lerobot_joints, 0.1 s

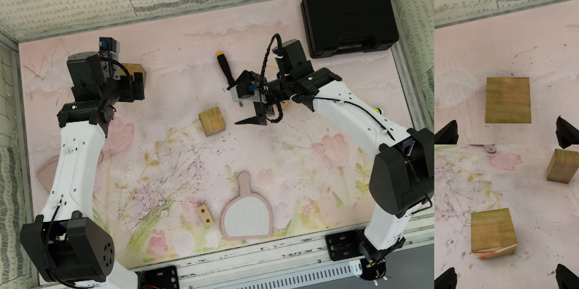R joints 18 122 89 -28 -54 -60, 417 -30 89, 1 85 -52, 100 2 4, 91. L joints -5 117 94 -26 6 7, 544 247 103, 61 -16 -78, -24 -97 0, 91. Camera 216 59 832, 14 -3 -99, -19 -98 0
{"right_j1.pos": 17.7, "right_j2.pos": 122.3, "right_j3.pos": 89.2, "right_j4.pos": -28.3, "right_j5.pos": -54.3, "right_j6.pos": -60.2, "right_grip.pos": 100, "left_j1.pos": -4.7, "left_j2.pos": 117.3, "left_j3.pos": 93.5, "left_j4.pos": -26.1, "left_j5.pos": 6.1, "left_j6.pos": 7.4, "left_grip.pos": 100}

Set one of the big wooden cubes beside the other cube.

{"right_j1.pos": 18.9, "right_j2.pos": 126.9, "right_j3.pos": 96.9, "right_j4.pos": -38.9, "right_j5.pos": -57.6, "right_j6.pos": -66.4, "right_grip.pos": 100, "left_j1.pos": -4.7, "left_j2.pos": 117.3, "left_j3.pos": 93.6, "left_j4.pos": -26.1, "left_j5.pos": 6.1, "left_j6.pos": 7.4, "left_grip.pos": 100}
